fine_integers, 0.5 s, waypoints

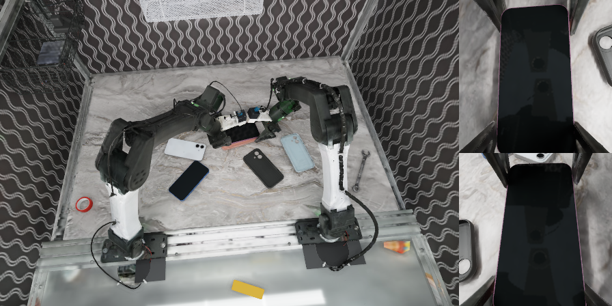R 382 -115 15, -20 73 -66, 97 25 -1, 75. L 356 -7 47, 18 -41 -89, -97 -22 -9, 71. Camera -127 4 848, 46 -2 -89, -8 -100 -2
38168,-11497,1485,-14587,-18825,-6483,7524,35650,-709,4738,22224,-18088,6059,7110

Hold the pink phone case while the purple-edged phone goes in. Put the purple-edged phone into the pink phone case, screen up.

38168,-11497,1485,-14581,-18833,-6464,3456,35474,-191,4322,22770,-19021,5749,6842
